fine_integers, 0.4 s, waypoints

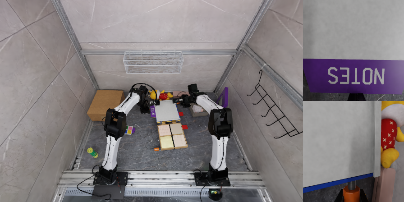R 526 -163 101, 41 45 -79, 86 10 50, 19. L 430 83 105, 4 -36 -93, -99 -13 0, 0. Camera -122 54 892, 65 1 -76, 1 -100 0
52639,-16317,10144,18210,23007,9996,1897,43006,8262,10489,21483,-18919,4056,0

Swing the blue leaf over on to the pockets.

52641,-16317,10148,18188,23025,10007,0,42635,11064,10684,21423,-18993,4150,0
